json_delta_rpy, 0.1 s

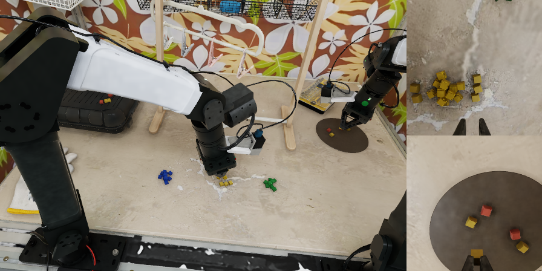R 416 -357 54, 7 11 -99, 84 -54 0, 7. L 198 14 56, 8 -22 -97, -94 -35 0, 13. Camera -162 38 539, 70 4 -71, 9 -100 3

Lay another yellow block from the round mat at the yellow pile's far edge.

{"right": {"position": {"x": -13.8, "y": 4.5, "z": 0.8}, "rotation": {"roll": 0.1, "pitch": 0.0, "yaw": 0.4}, "grip": 0.01}, "left": {"position": {"x": 6.2, "y": 11.4, "z": 4.2}, "rotation": {"roll": -0.2, "pitch": -0.1, "yaw": 0.5}, "grip": 0.26}}
